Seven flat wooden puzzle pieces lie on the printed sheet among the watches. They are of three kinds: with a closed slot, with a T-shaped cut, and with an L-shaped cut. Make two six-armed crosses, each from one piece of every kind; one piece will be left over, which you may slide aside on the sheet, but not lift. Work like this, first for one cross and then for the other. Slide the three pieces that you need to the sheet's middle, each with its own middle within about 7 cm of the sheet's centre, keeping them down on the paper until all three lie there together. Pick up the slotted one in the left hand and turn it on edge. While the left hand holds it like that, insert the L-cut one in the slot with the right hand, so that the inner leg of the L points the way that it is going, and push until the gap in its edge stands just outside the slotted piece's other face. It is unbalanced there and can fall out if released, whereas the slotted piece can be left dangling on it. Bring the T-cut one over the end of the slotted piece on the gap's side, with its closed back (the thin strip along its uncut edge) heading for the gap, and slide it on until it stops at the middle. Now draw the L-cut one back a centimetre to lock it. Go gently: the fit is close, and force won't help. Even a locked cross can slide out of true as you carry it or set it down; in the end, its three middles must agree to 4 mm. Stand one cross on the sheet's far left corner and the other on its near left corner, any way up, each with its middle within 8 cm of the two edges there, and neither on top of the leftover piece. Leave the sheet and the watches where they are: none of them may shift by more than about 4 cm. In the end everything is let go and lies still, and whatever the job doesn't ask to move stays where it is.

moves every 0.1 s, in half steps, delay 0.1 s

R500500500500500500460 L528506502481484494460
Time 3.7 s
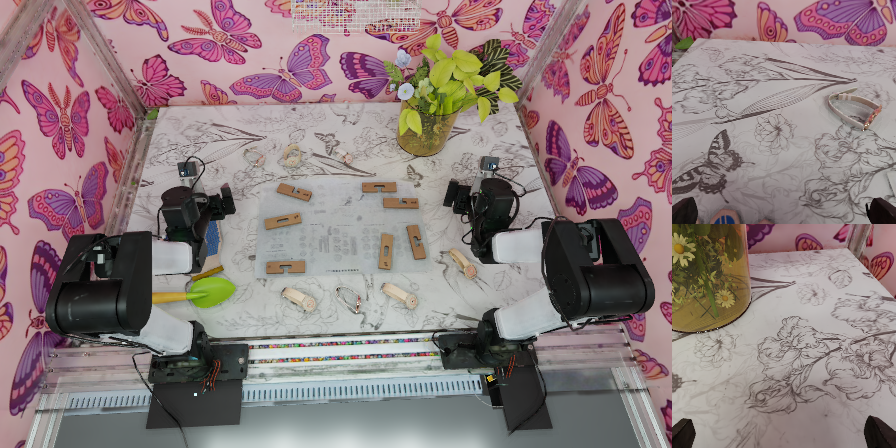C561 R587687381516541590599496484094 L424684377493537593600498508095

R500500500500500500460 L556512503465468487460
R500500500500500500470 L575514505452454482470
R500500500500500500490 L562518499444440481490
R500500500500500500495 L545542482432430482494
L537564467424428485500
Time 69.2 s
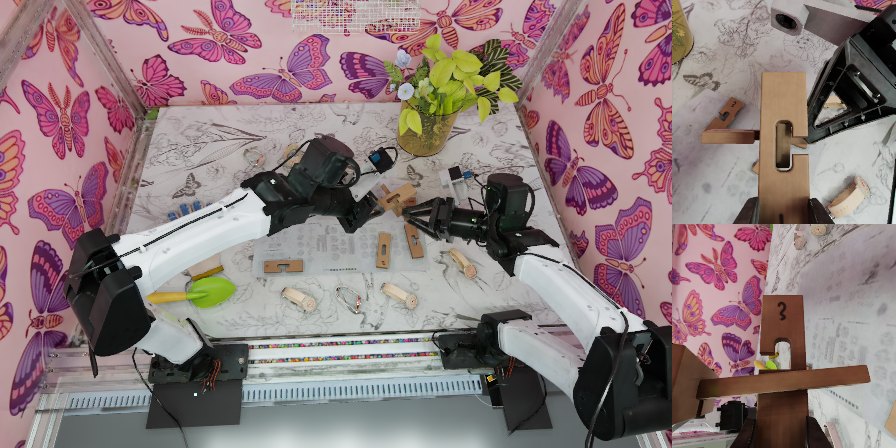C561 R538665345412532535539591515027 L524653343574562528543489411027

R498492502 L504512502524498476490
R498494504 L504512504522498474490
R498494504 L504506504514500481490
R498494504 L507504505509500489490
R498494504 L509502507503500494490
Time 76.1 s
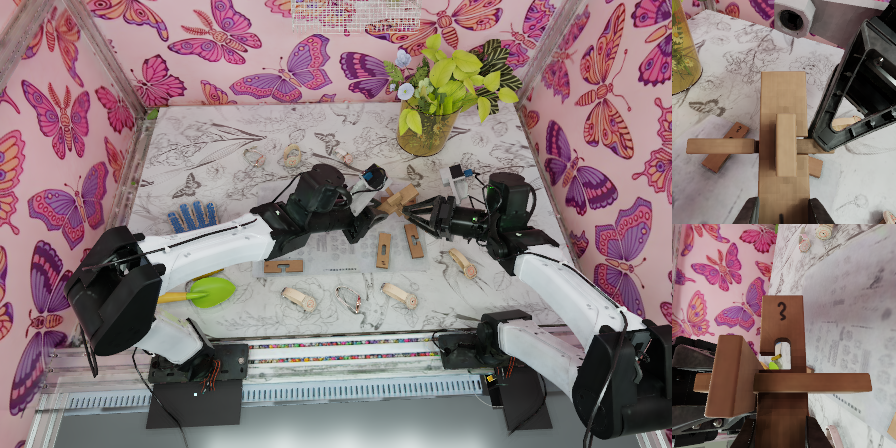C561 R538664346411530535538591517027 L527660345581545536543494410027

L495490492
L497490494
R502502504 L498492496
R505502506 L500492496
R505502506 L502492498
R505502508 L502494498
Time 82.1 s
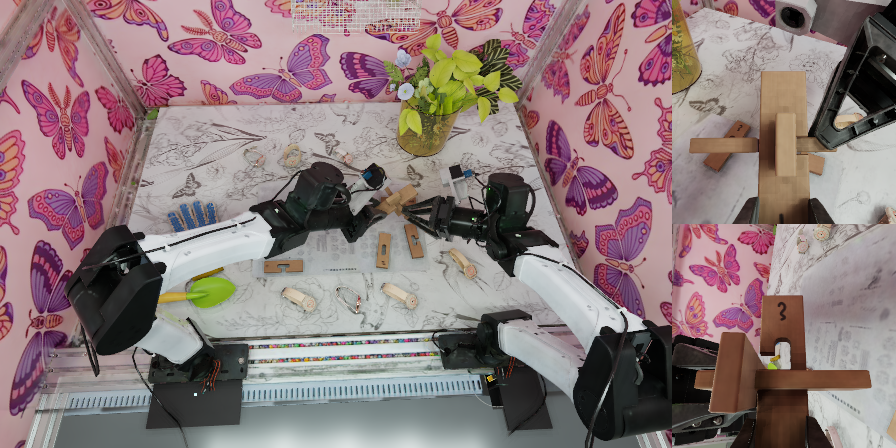C561 R538664346412531536538591516027 L526661346581546535542495409027

L498500504
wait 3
L502500502
L502500504500500498490
L502502504502498498490
hold
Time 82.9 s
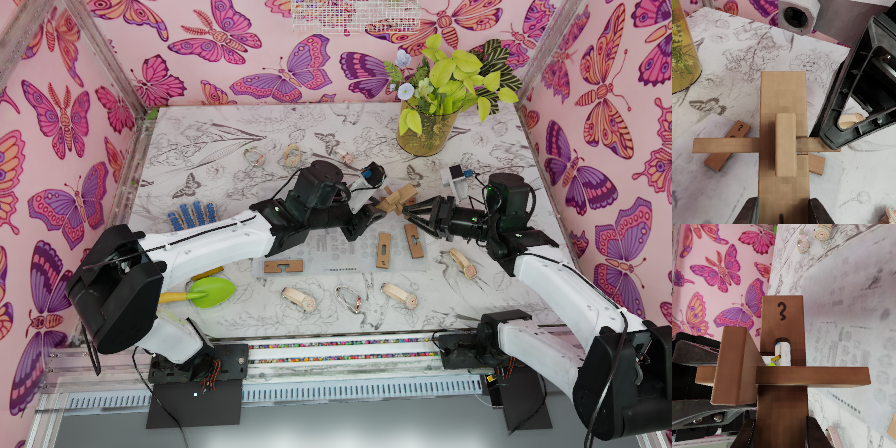C561 R538664346412531536538591516027 L526661346581546535542494409027

L502500504504498496490
L502502504506498495490
L502502504506498495490
L500498502506496497490
R502506502 L498494502
R502504502 L498494502
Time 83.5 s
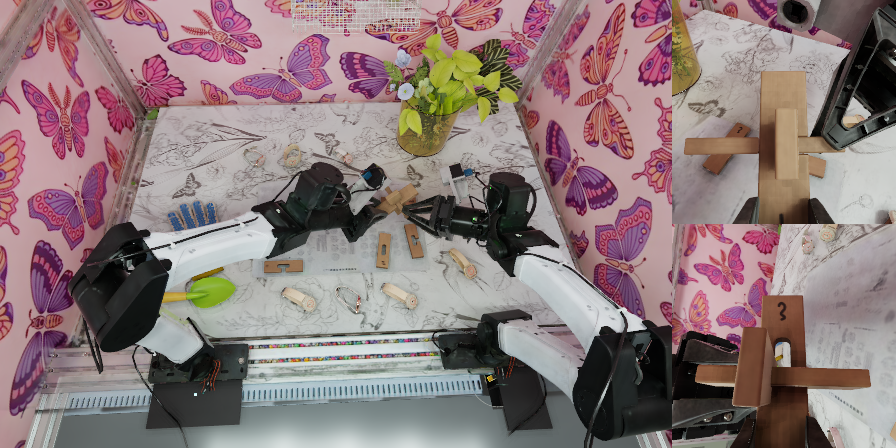C561 R537663346411529535537591518027 L527662347582545535542495409027

R502506502 L498494502
R502506502 L498494502
R502506502 L498494502
R502504502 L496494502
R502504502 L496494502
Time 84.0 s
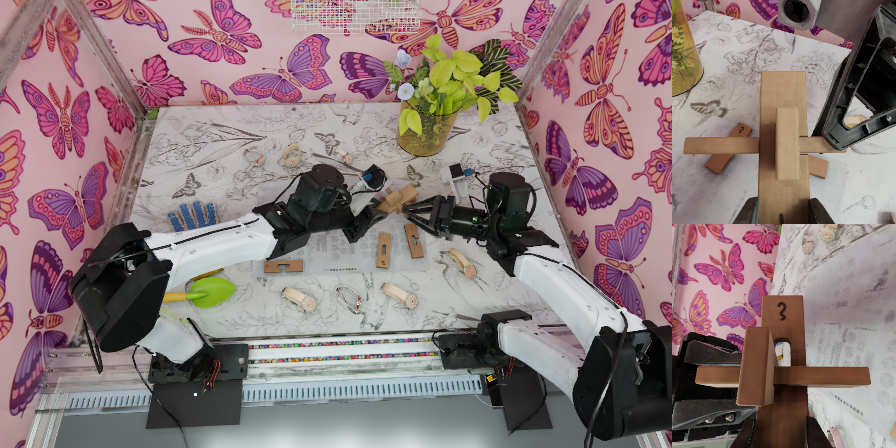C561 R537663346411529535537591518027 L527662347582545536543496410027

R502504500 L498494500
R502504502 L498492502
R502504502 L498492502
R502502502 L498492502
L498492502
R502502502 L498492502
R502502502 L498492502
R504502502 L498492502
R504502502 L500494502
L500494502
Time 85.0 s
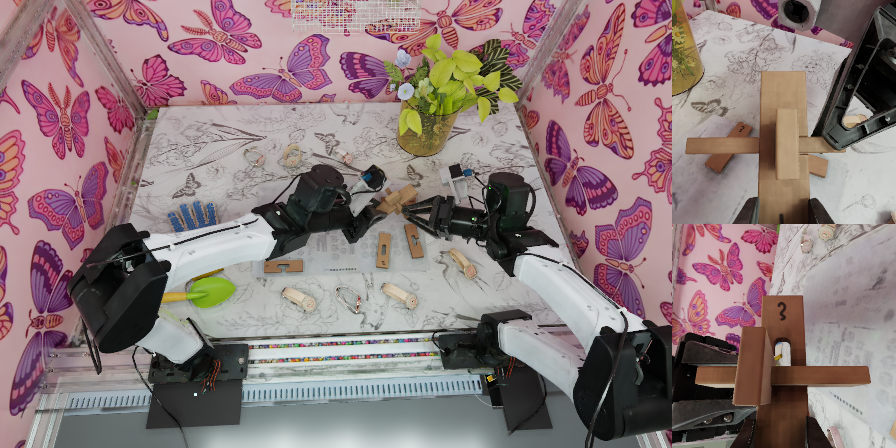C561 R537663346411530535538591517027 L526662346581545537543496410027

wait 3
L504502502
L506508501500500502490
L508514499498500504490
L512518499499498506490
L514522499499498508490
L516526499499498508490
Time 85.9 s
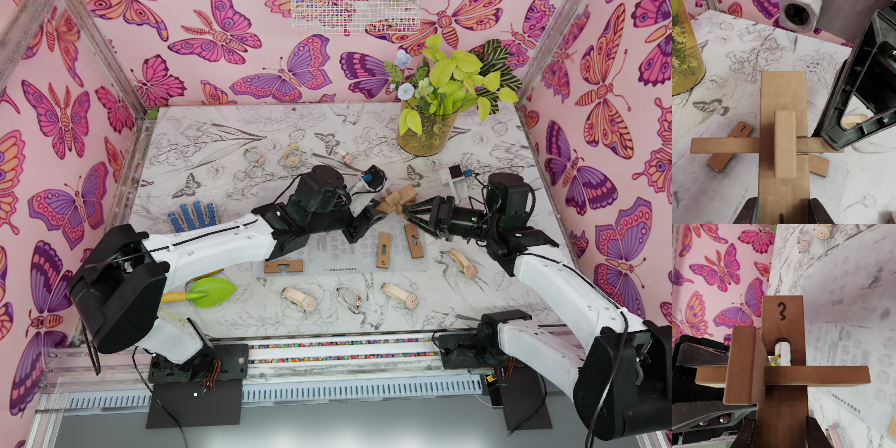C561 R537664346412531535539591516027 L526662346581545538544497410027

L514524501499500506490
R498496500 L514522501499502506490
R498494500 L512518501
R498494500 L512518501
R498494500 L512518499
R498494500 L512518499
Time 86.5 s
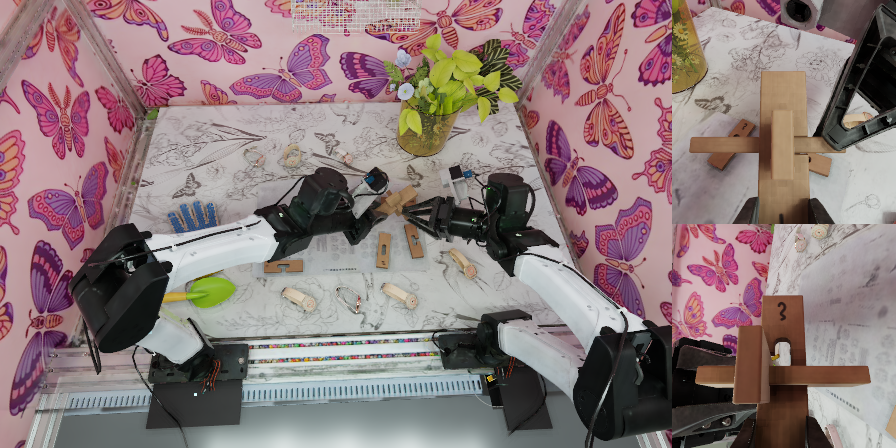C561 R538664346412532535539591515027 L527663346580546539545498411027

R498496500 L510514499
R498496498 L506508495
L504504496
L503502494
L503502492
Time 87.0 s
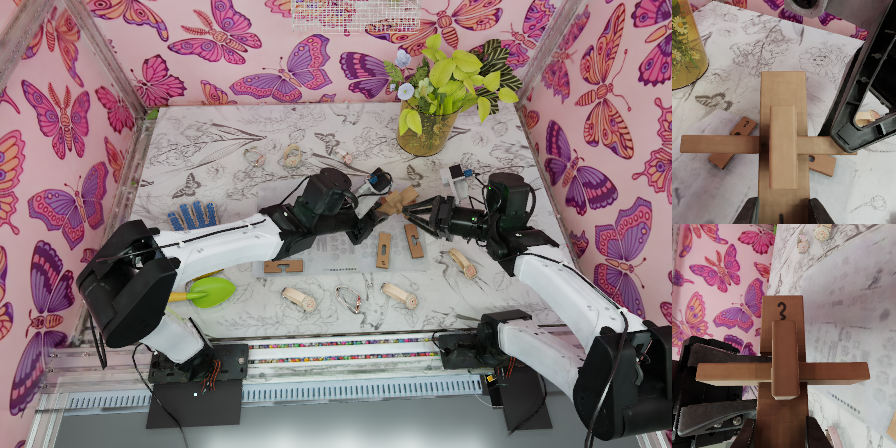C561 R538664346412531536538591516027 L528665347578548540546498411027

L503502492
L503502492
L503502494
L503502494
L501502494
L501502494
L501502494
L501502494
L502504496
L502502496
L502504496
L502502496
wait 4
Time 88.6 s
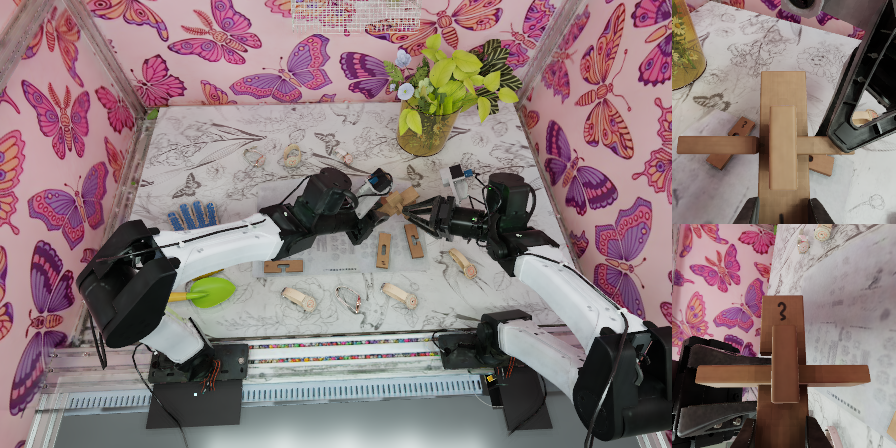C561 R538664346412531536538591516027 L528665347579548539545498411027

hold
R502500498 L498500502500500496490
R502500496 L498498502503502492490
R503500492 L498498500503502492490
R503500490 L498500500503502494490
R503502490
R503504488 L496502502
R503506488 L494504503
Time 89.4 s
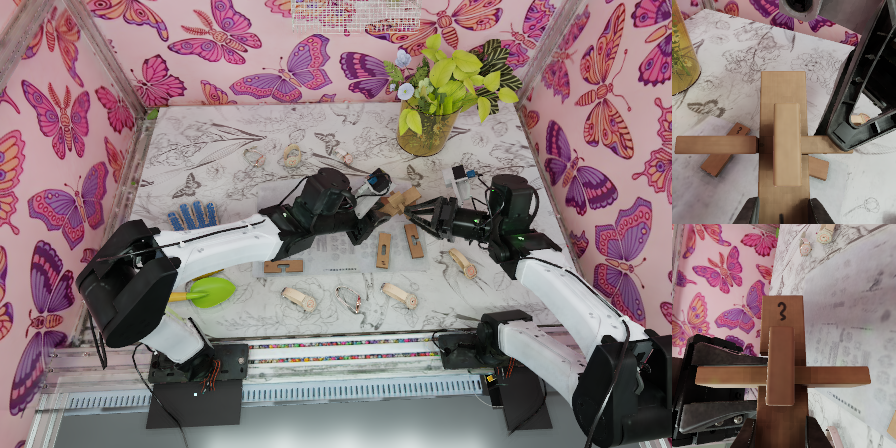C561 R538663345412530537538591518027 L529664346581545537542497410027

R501506490 L492506505
R499506492 L493506507
R499506492 L493504507
R499506494 L493504507
R499506494 L493504507
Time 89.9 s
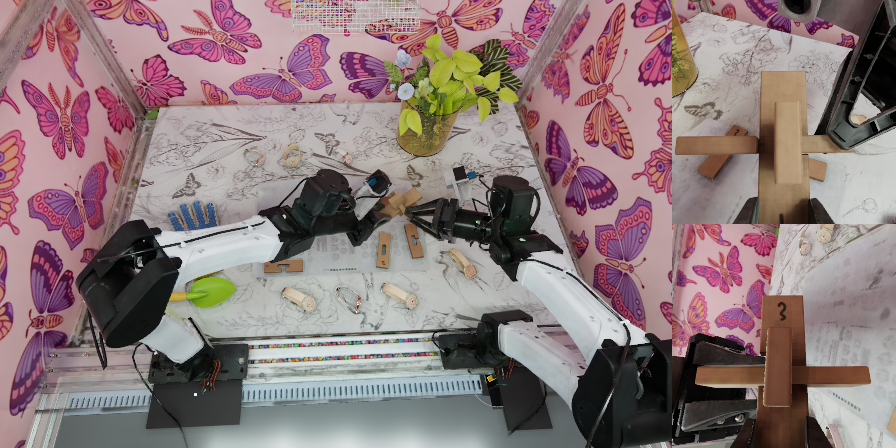C561 R539663344412530537538591517027 L529664346582544536541497409027

R499504494 L495502507
R498504496 L495502507
R500504498 L496500504
R500502498
hold
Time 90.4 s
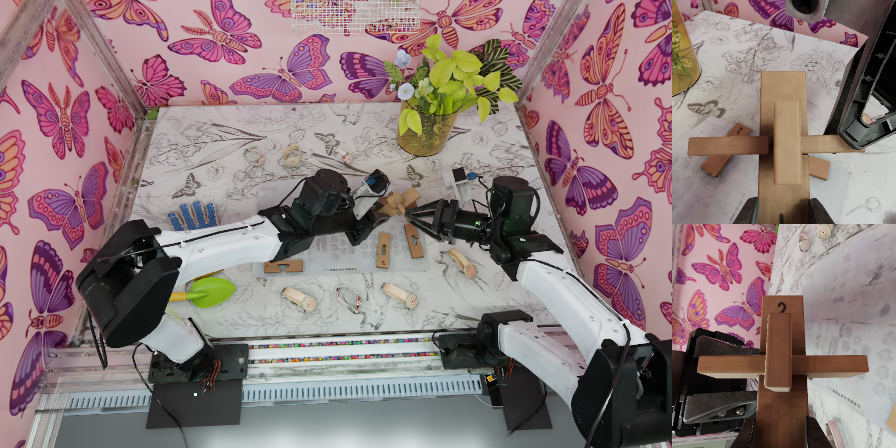C561 R539663344412530536538591517027 L528664346582544537542497409027

hold
hold
hold
R500500502500500498514
R500500502500500498513
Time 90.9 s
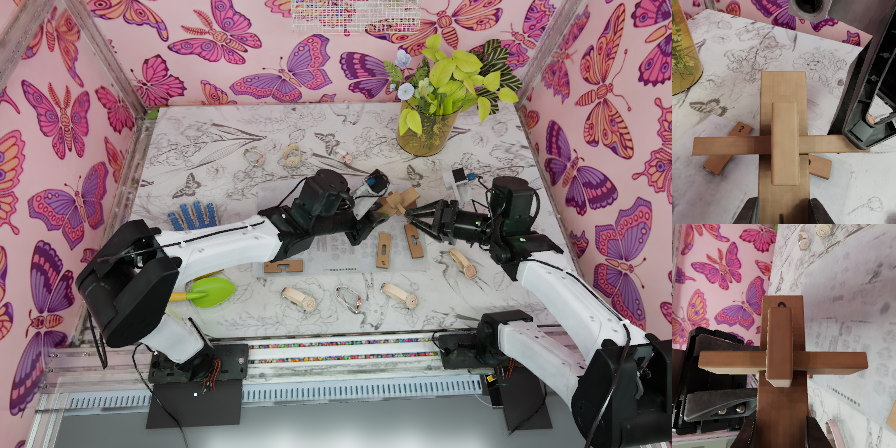C561 R539663343411530535538591517028 L528665347581545537543498410027

R500500502500500498511 L502496498
R503502508 L506488499501502494490
R505504508 L508484499503502494490
R505504508498506498500 L508484499503502494490
R511504493498506498500 L508484501503502494490
R518502476 L508486499503502494490
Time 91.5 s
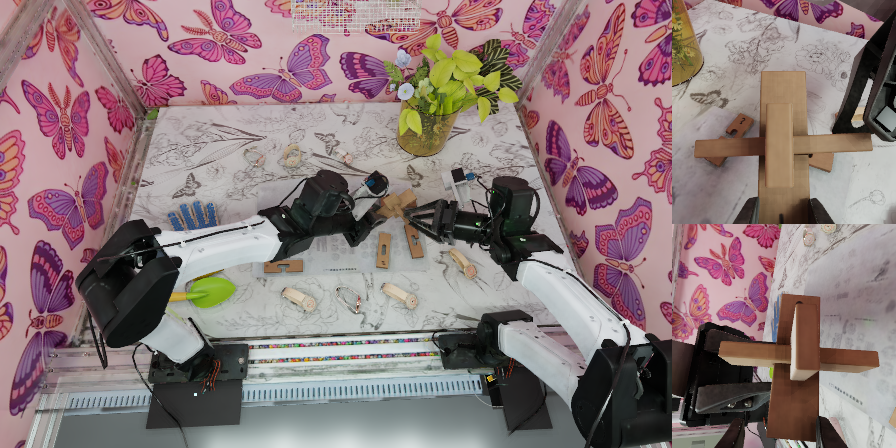C561 R538663343411530534537591519040 L527666347580547538544497410027

R525504462 L506486499503500494490
R528510453 L506490499
R517522460490498499500 L504494498
R507532469486496499500 L502496498
R500532480486496499500 L495474510
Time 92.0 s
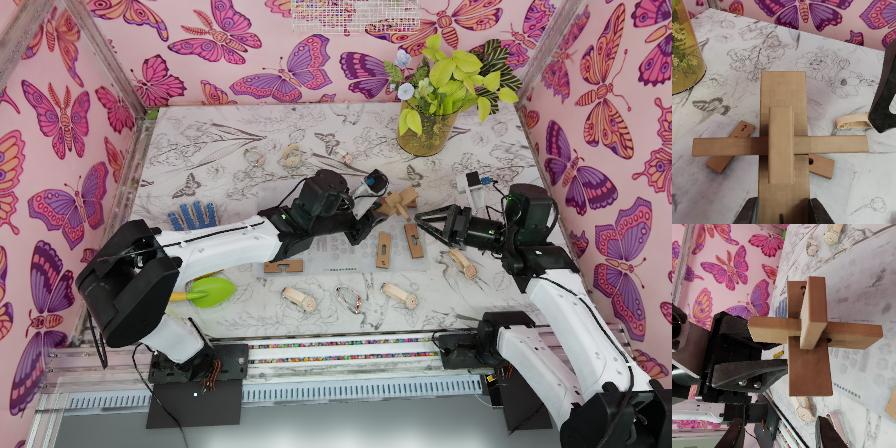C561 R542659338412528538538590522040 L527665347581545539544498410027

R501528486488498501500 L488454521
R501526490488498501500 L477440530498500502490
R501524490490498501500 L467426537
R499520492492500501500 L445446531497496506490
R500512496 L428478524493494513490
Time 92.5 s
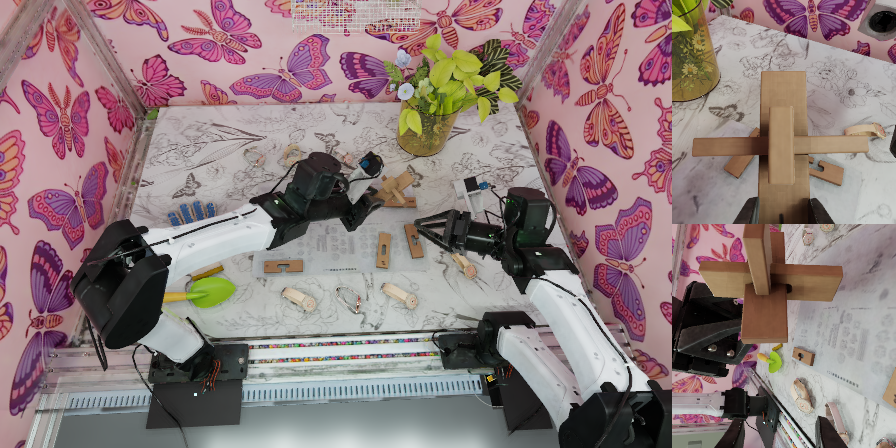C561 R542662336412530536538590519040 L524658353580544540547497412027

R500506498 L439500511491496513490
L435512510489496515490
L430518508489496515490
L427516510491494515490
R507502511501500488506 L421518511489494515490
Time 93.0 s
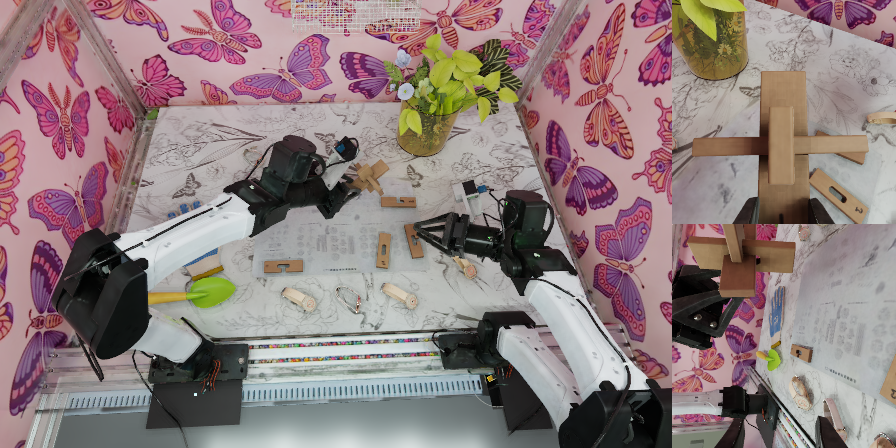C561 R542663336412531535538591517040 L513657358575550543552495415027

R516508521506500475506 L418526507487494517490
R520504526509500469500 L424532503487494517490
R527506530515502463500 L420534503487494517490
R531512527514502459500 L418532503485494517490
R530510525516502458500 L424528503487496515490
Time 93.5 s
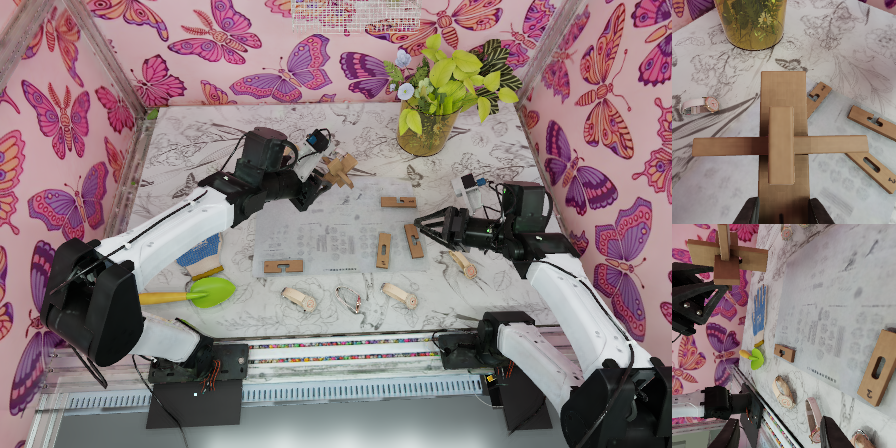C561 R544665339415539534547587517045 L497660363567557547560495420027

R533512529514504457500 L422528503485496515490
R535514529514504455500 L422524503487496515490
R533512527512502457500 L428522502487496513490
R533512529514502457500 L426518506487496513490
R533512529514500455500 L426518508487496513490
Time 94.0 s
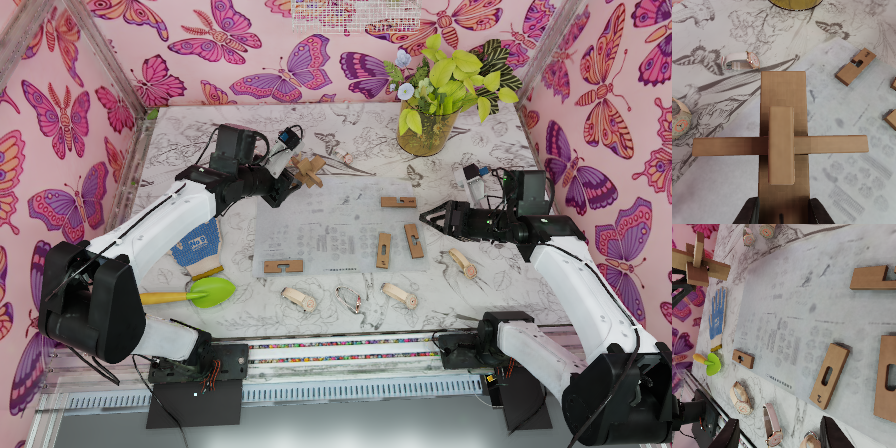C561 R549667344426555539565572522045 L481666367557566548567495426027

R529510528512500457500 L433514510489496513490
R531510529512500457500 L431520512487496513490
R533508529514500455500 L427526510485496515490
R533508527512500457500 L431526510485496513490
R535506531514500455500 L429528510485494513490
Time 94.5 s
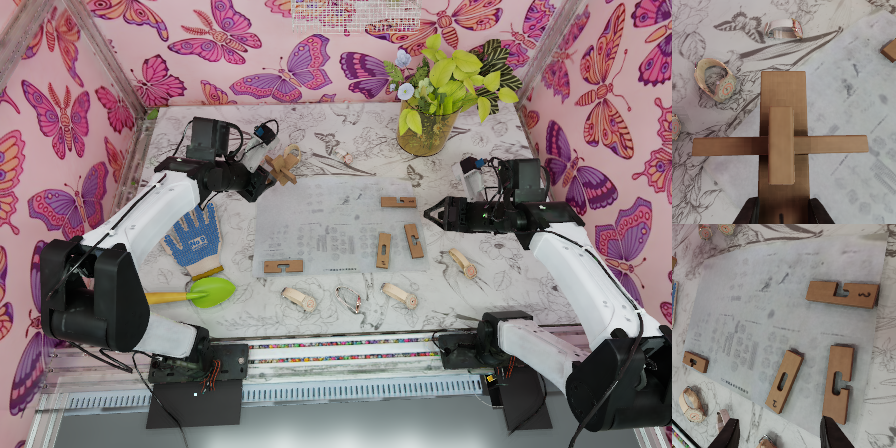C561 R554670349442570542581552526045 L464669372548573549574497433027

R537506535514500453500 L429532510485494513490
R533504531512500459500 L440528507485496511490
R533504533514502457500 L454538504487498511490
R533502533514502457500 L470544499489502509490
R531500533514502459500 L478546496491502507490
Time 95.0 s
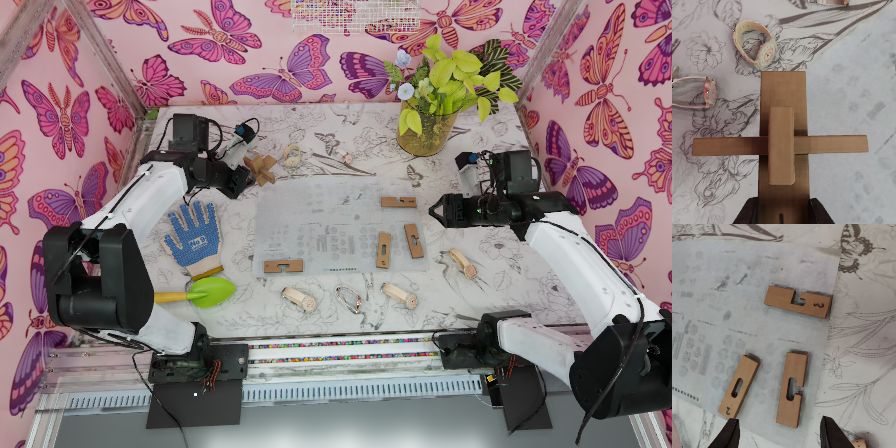C561 R559673353459579545591531528045 L452674375540578548578498437027

R531494533515502463500 L482548496492502505490
R527490532515502469500 L489548493494502505490
R523486530514500473500 L493544493494502505490
R519484530514500477500 L495536494494502503490
R515484529514500479500 L496532496
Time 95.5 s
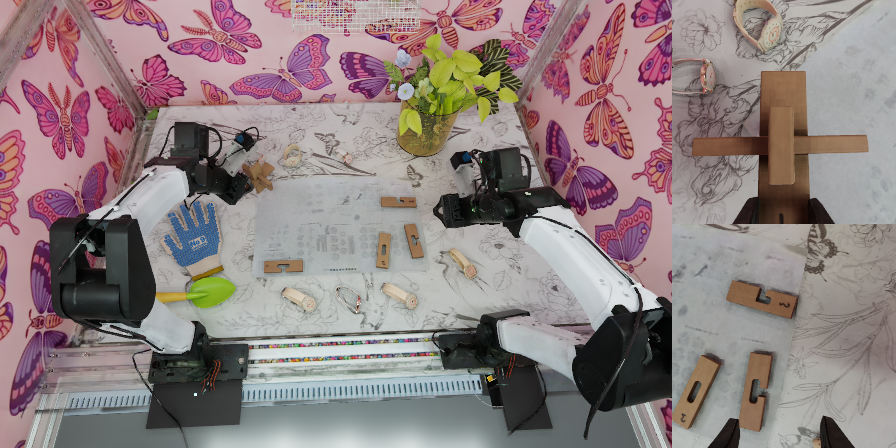C561 R563675355474584547595513529045 L450681375539579547578498438027

R512482527512500481500 L496532496
R510484525513500483500 L497534492494502503490
R512482525513500483500 L497534492494502503490
R508482523511500487500 L497528490494502503490
R506482522511500491500 L495520492494502503490
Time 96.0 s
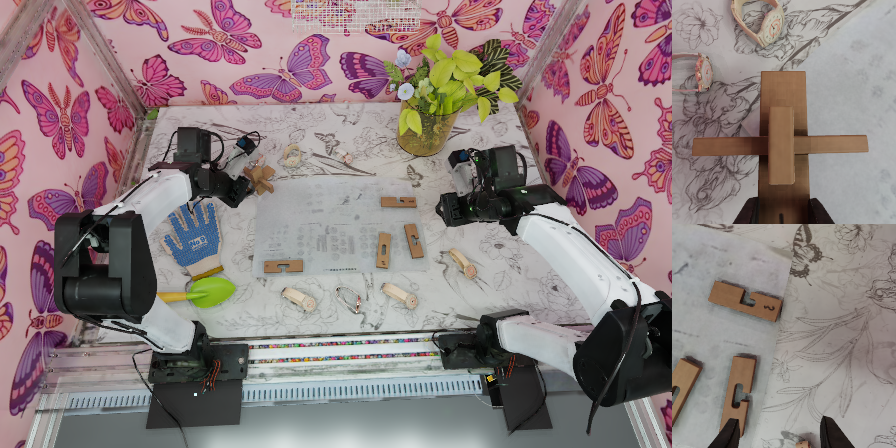C561 R565676357480585549595505529045 L450684376539579547578498438027

R504482520509500493500 L495516492494502503490
R502480518510500495500 L497516492494502503490
R501480516510500495500 L497516490492502503490
R501480516508500495500 L495516490492502503490
R501482514508500495500 L497516490492502503490
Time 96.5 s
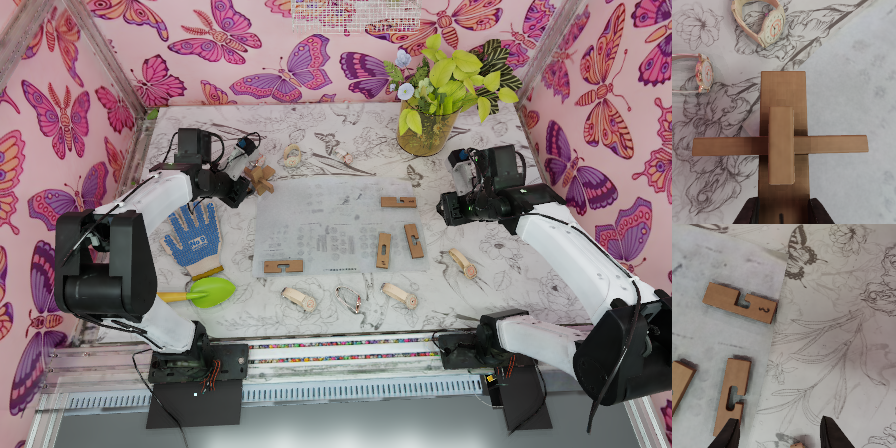C561 R565676358482585550596503529045 L450685376539579547578499437027

R501486512506500497500 L497512490494502503490
R500496504 L497506492
L497502494
hold
hold
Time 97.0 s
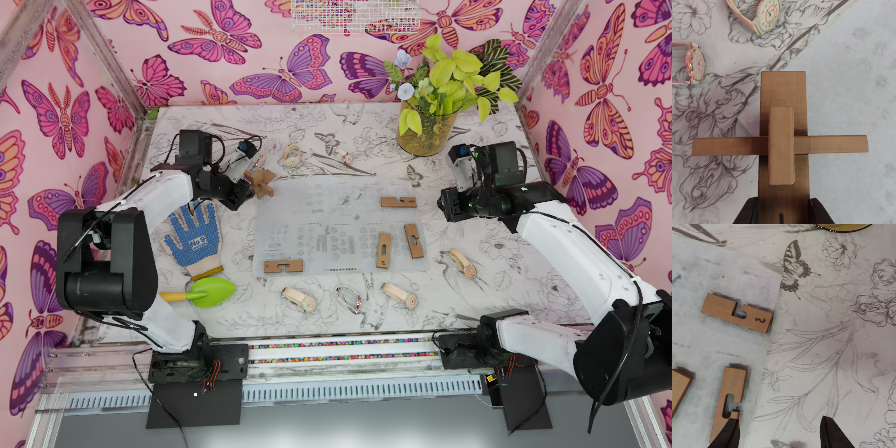C561 R565673360484583553596500529045 L450687375538581545577498436027

hold
L500508502
L500516502
L500522502
L500526502
L501520506
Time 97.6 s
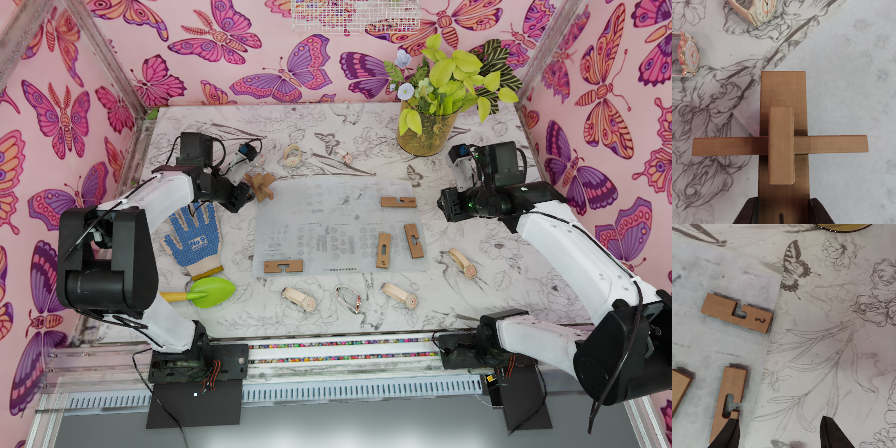C561 R565673360484583553596500529045 L450689374538582543577497437027

L501516508
L501516510
L501518508
L501514508
L501510506
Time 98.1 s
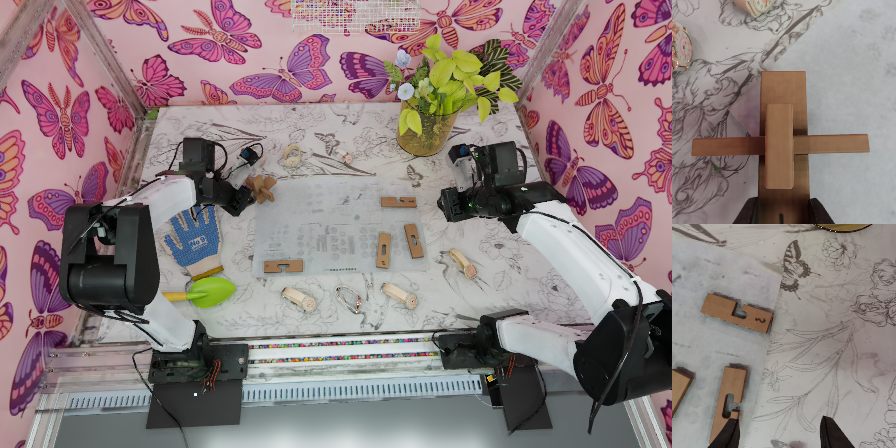C561 R565673360484583553596500529045 L450692374538581544577498437027

L500510502
L500510500
L500510498
L500508498
L500508496
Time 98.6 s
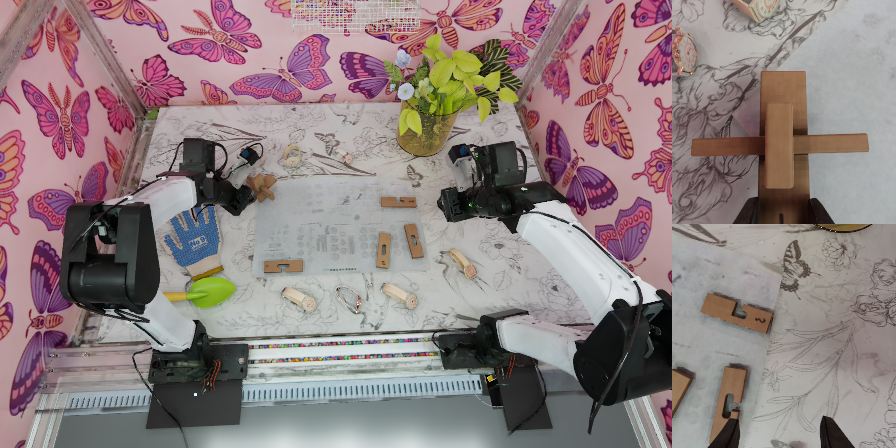C561 R565673360484583553596500529045 L450692375538580545577499436027

L500508496
L499508494
L499508494
L499506494
L499506494
